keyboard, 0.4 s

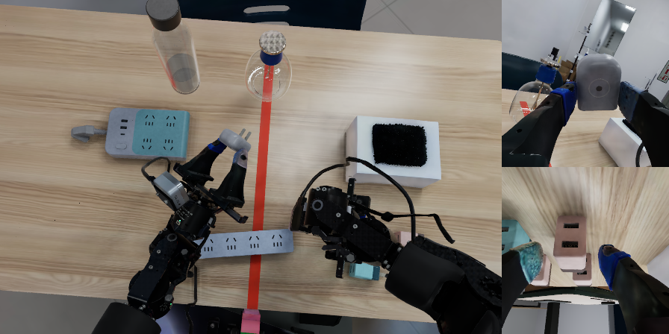R 209 734 59, 47 88 -10, 20 0 98, 45. L -17 578 181, 49 -34 80, 69 -42 -59, 36. Camera 769, 2 97 25, 100 -2 0

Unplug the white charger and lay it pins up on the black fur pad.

R> a14 r26 w3 i2 j8 L> x13
